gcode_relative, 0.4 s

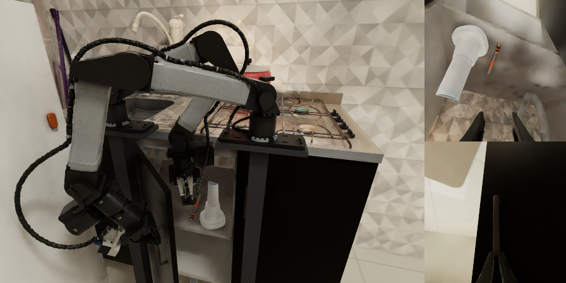R -137 36 230, 25 -48 -84, 89 46 0, 8. L 118 49 231, 44 11 -89, -38 92 -8, 33. Camera -536 -221 703, 89 24 -40, 26 -97 0

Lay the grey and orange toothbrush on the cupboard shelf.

T1 G91 G1 X0.0 Y0.0 Z0.0 A0.0 B0.0 C0.0 S1.8
T2 G91 G1 X-33.6 Y-18.7 Z43.5 A-6.5 B10.0 C1.8 S33.0
